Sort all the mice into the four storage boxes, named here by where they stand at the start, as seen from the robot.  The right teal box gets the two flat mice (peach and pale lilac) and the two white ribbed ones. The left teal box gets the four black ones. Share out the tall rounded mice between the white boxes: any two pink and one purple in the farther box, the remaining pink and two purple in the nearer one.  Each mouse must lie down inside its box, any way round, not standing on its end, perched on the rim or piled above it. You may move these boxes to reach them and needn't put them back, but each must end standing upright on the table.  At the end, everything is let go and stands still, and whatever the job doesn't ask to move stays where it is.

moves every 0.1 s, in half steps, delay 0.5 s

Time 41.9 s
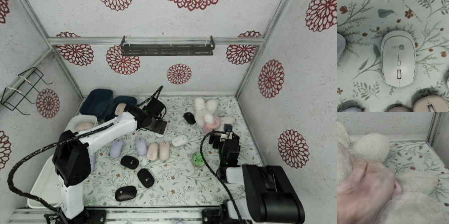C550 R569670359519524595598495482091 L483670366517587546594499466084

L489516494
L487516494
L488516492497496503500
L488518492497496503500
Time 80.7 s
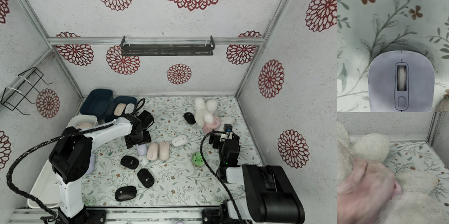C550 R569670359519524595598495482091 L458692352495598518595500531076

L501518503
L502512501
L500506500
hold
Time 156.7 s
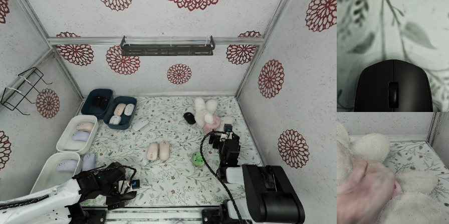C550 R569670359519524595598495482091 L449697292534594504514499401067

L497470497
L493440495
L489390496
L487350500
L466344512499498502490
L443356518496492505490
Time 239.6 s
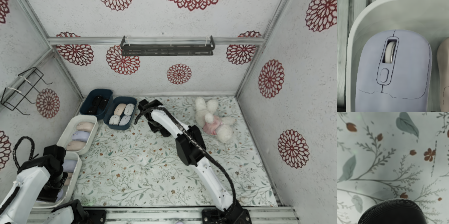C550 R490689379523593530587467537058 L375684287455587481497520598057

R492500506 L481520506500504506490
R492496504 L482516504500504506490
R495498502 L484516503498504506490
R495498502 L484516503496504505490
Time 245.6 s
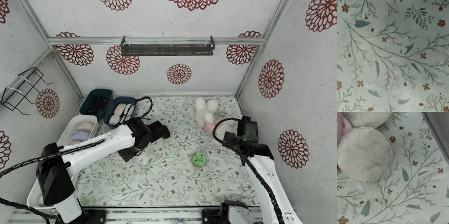C550 R583659337530576557591496458084 L460664336464586537570499571084

R494490506511490499500 L595542569502536501500
R494492504509492499500 L559548550497524503500
R497492503509494499500 L536548538495516502500
R497492503510494497500 L520528522496510501500
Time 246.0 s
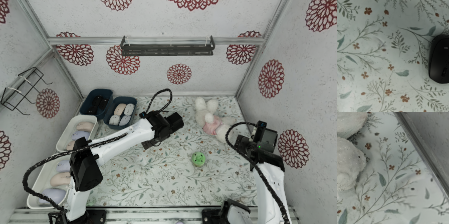C550 R591659334532574560589499455084 L483665351478585548585492553084

R497492503510494497500 L510510514497506497500
R497492503509494499500 L509496510499504496500
R497492503509494499500 L510494508500502494500
R497492503509494499500 L511494506500502494500
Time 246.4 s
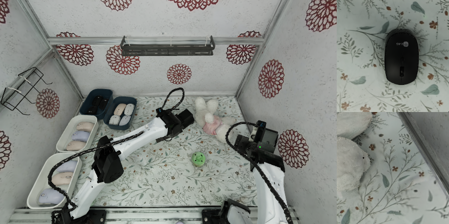C550 R590659335530574561590499456084 L494673359483585550591495540084

R497492503509494499500 L511494506500502494500
R497492503509494499500 L511494506500502494500
R497492503509494499500 L509494505500502494500
R497492503510494497500 L509494503500502494500
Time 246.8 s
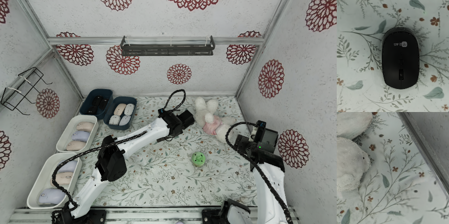C550 R590659335530573561590499456084 L494675360482585550592497538084

R497492503510496497500 L508494503500500494500
R497492503508496496500 L506496502
R497492503507496498500 L506496502
R497490503509496499500 L506496502
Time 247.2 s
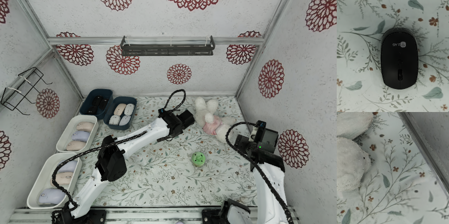C550 R590659335530573561590500456084 L494675361482585550592497538084

R497492501509496499500 L506496502
R495490502509494499500 L506496502
R495492502509494499500 L506496502
R495492502507494498500 L506496502
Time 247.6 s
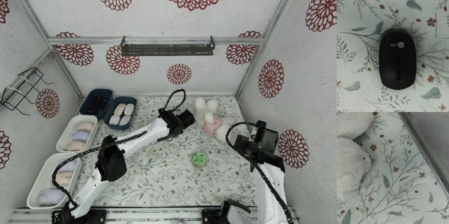C550 R590659335530573561590500457084 L494675361483585550592496538084

R497492503507496498500 L506496502
R497490503507496498500 L506496502
R495492502507494498500 L506494502
R495492502509494499500 L503494503
R495492502509494499500 L503494503
R495492502507494498500 L503494503
R497492503507496498500 L503494503
R497490503507496498500 L503494503
R495492502507494498500 L497512522
R495492502509494499500 L489532543501496498500
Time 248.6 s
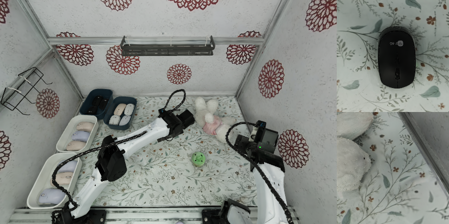C550 R590659335530573561590500457084 L495675361484585550592496538084

R495492502509494499500 L482552557
R495492502507494498500 L478572562497496503500
R497492503507496498500 L487564542
R497492503507496498500 L498564529
R495490502509494499500 L505554521497504503500
R495492502509494499500 L508550520
R495492502509494499500 L505550517
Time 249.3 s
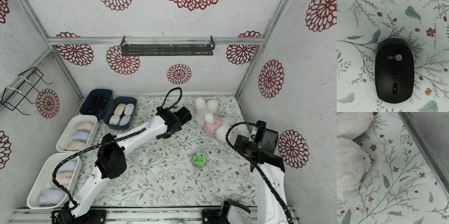C550 R590659335530573561590500457084 L492679368484585550591493542084

R497492503507496498500 L499546515496502505500
R497492503507496498500 L500538513
R497490503507496498500 L501534509
R495492502509494499500 L501532504
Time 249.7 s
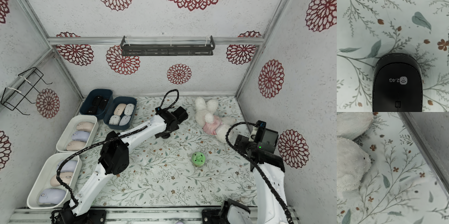C550 R590659335530573561590500457084 L491687373482586549591495542084

R495492502509494499500 L501532504496502505500
R495492502509494499500 L499534504496502505500
R497492503507496498500 L496536505494502504500
R497492503507496498500 L494530500494502506500
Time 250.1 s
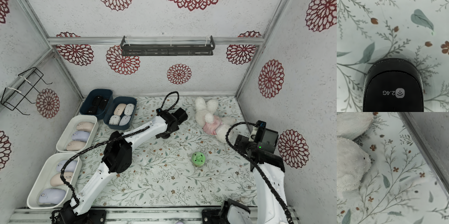C550 R590659335530573561590500457084 L491692375482586548591496542084

R497492503507496498500 L496524501496502505500
R495492502509494499500 L497520497
R495492502509494499500 L498516495496502505500
R495492502509494499500 L496516494496502505500
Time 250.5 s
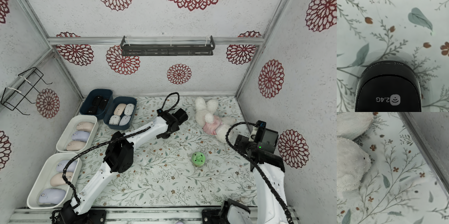C550 R590659335530573561590500457084 L491694376482586548591496542084

R497492503507496498500 L496516494496502505500
R497490503507496498500 L496518494496502505500
R497492501507496498500 L496518494496502505500
R497494501507496498500 L496518494496502505500
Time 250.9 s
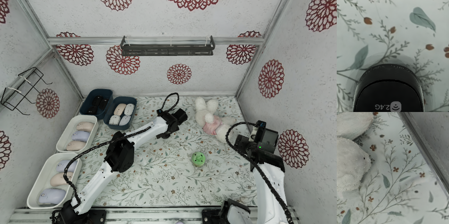C550 R590659335530573561590500457084 L491695377482586548591496542084

R497494503507496498500 L496518494496502505500
R497494501505496498500 L496518494496502505500
R497496501505496498500 L496518494496502505500
R497496501504496499500 L496518494496502505500
R497496501504496499500 L496516494
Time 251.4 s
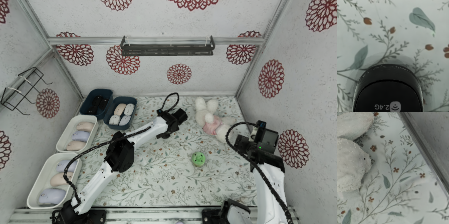C550 R590658335530573562590500457084 L491695377482586548591496542084

R497496501504496499500 L498512495
R497496501504496499500 L498508495
R497496501504496499500 L498506495
R497496501504496499500 L498506495
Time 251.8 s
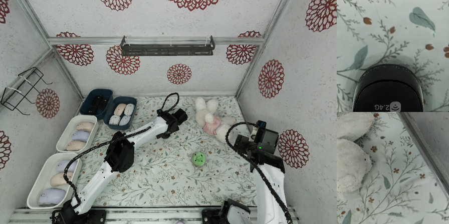C550 R590658335530572562590500457084 L491696377482586547591497542084

R499496502 L498506495
L498506495
L498506495
L498506495
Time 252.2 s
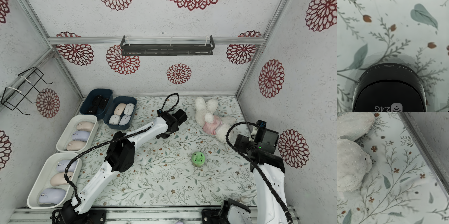C550 R590658335529572562591500457084 L491697377481586547591497541084

L498506495
L498506495
L498506495
L498506495
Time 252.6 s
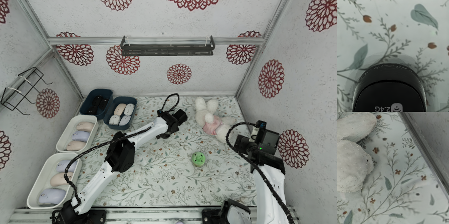C550 R590658335529571564591500459084 L491697377481586547591497541084

L498506495497500501461
L498506495497500501461
L498506495497500501479
L498506495499500502488
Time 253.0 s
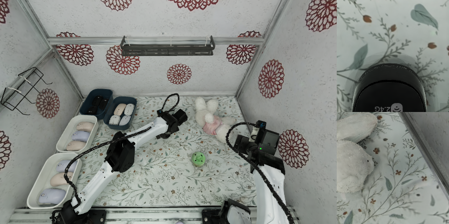C550 R590658335529571564591500459084 L491697377481586547591497541084

L498506495499500502488
L497506497499500502488
L493476491
L488446485
